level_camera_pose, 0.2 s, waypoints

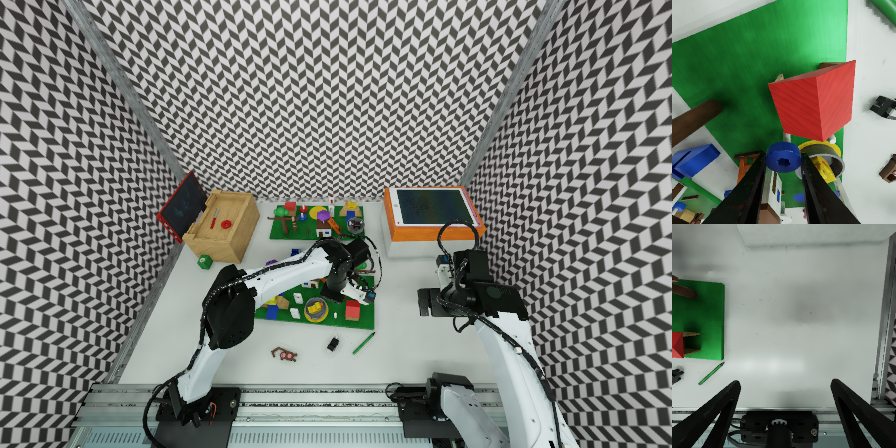R 267 640 255, 0 94 35, 100 0 0, 90. L -2 733 318, 2 100 2, -37 3 -93, 33. Camera 795, -1 77 64, 100 1 0
R567660314500594535600500500090 L500683330502600502463503407033

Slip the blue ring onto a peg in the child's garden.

L499684329501600501463502407023
